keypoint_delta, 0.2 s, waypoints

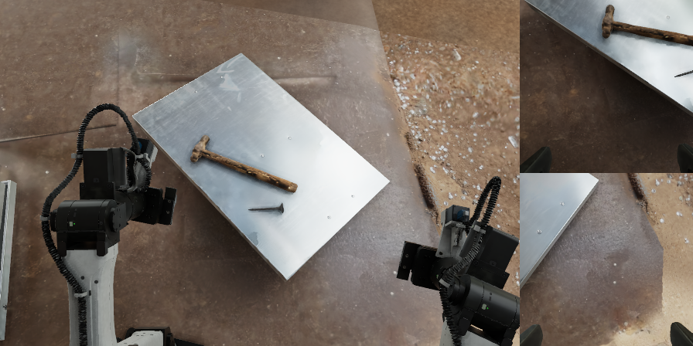R 322 760 157, 11 89 44, 97 -1 -23, 94. L -218 748 283, 12 87 48, 98 -2 -20, 94. Camera 1081, 0 91 40, 100 0 0

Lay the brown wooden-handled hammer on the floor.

R493504506536502487461500512 L504505507459499510536500487
